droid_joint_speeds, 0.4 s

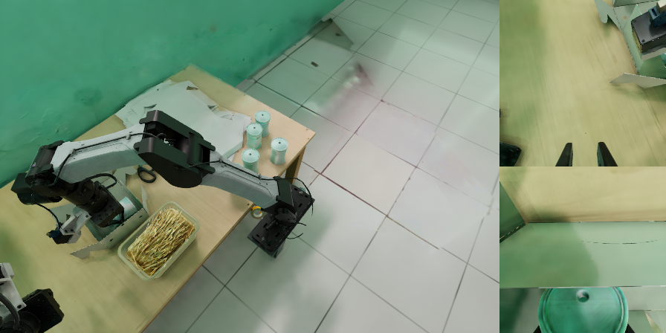R joints 43 136 120 -78 4 -44, 338 0 49, 0 -10 -99, 100 -7 0, 42. L joints -18 53 32 -27 1 -2, 257 201 112, 62 -23 -75, -30 -95 4, 22. Camera -116 4 711, 35 -43 -83, -78 -63 0

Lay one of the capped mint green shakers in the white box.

[0.00, -0.01, 0.03, -0.08, 0.01, 0.00, 0.40, 0.00, 0.00, 0.00, 0.00, 0.00, 0.00, 0.76]
